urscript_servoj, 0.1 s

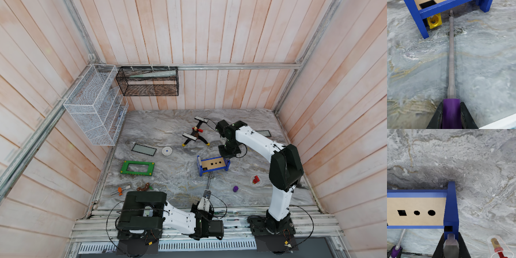R joints 29 110 91 -71 1 19, 313 -130 95, -1 -1 -100, 18 -98 1, 12. L joints -93 101 41 -15 -51 -67, 111 4 14, 76 -21 -62, -31 -95 -5, 20. Camera -117 59 880, 63 -1 -78, -2 -100 0
servoj([0.5142, 1.9168, 1.5801, -1.2407, 0.0104, 0.3286]) # right
rq_move(222) # right
servoj([-1.6314, 1.7668, 0.7201, -0.2600, -0.8836, -1.1747]) # left
rq_move(200) # left

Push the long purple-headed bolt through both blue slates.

rq_move(254) # right
servoj([-1.6345, 1.6471, 0.6102, -0.0661, -0.8432, -0.9607]) # left
rq_move(237) # left
